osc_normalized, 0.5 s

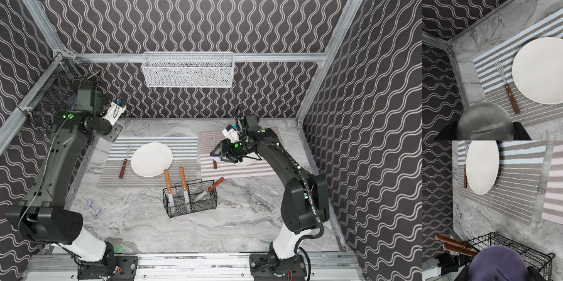R 353 -89 198, 12 76 -63, 11 -64 -76, 49. L 407 303 303, 61 12 -78, -35 -85 -40, 49. Camera -116 -58 888, 62 -1 -78, -1 -100 0

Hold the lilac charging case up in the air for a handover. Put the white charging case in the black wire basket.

[-0.151, 0.275, 0.130, 0.209, 0.127, 0.088, 0.01, -0.052, 0.232, 0.242, 0.034, -0.101, 0.201, 0.02]
